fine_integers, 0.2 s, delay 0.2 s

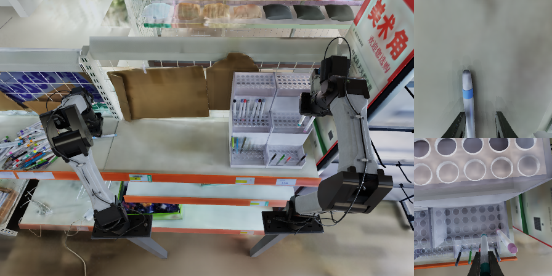R 308 -352 275, 46 -7 -88, -14 -99 1, 9. L 411 486 25, 11 11 -99, 99 11 12, 34. Camera -195 -2 888, 54 0 -84, -2 -100 -1
30778,-35231,27512,30057,-2034,7463,924,41055,48608,2466,20776,23326,2426,3415

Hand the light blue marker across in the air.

30684,-35217,26826,30053,-2044,7451,0,40030,48074,1483,20880,23426,1831,3480
